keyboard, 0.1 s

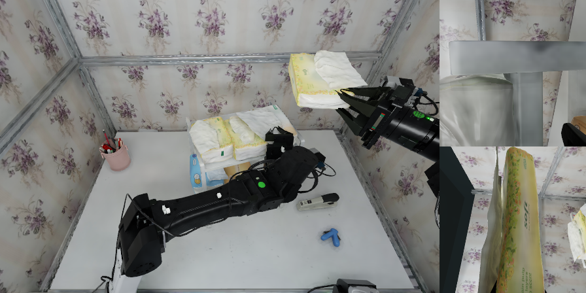R 212 246 351, -73 -5 68, 0 100 7, 20. L 149 473 459, 8 17 98, 3 98 -17, 92. Camera 807, -1 73 69, 100 1 0

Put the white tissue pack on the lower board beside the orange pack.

R> x20 L> d2 s7
